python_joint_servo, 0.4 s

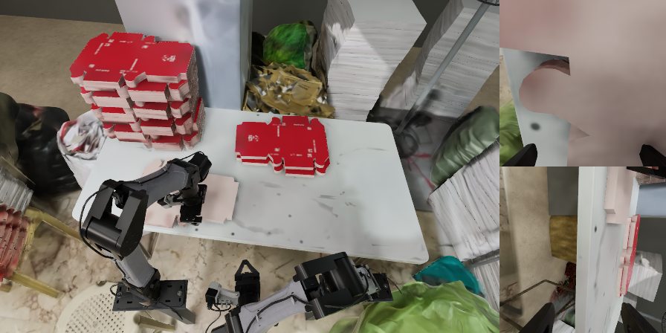R joints 107 121 74 -63 61 27, 48 27 53, 88 8 -47, 47 -1 88, 58. L joints -25 98 60 -52 3 -111, 256 186 34, -2 -3 -100, 100 -8 -2, 88. Camera -155 31 907, 56 -3 -83, -3 -100 1
right.servo_j([1.862, 2.118, 1.291, -1.097, 1.056, 0.468])
right.gripper.move(0.058)
left.servo_j([-0.441, 1.703, 1.048, -0.911, 0.051, -1.936])
left.gripper.move(0.088)

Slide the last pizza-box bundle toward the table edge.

right.servo_j([1.904, 2.444, 1.509, -1.335, 1.134, 0.744])
left.servo_j([-0.435, 1.670, 1.046, -0.946, 0.015, -1.988])
left.gripper.move(0.087)
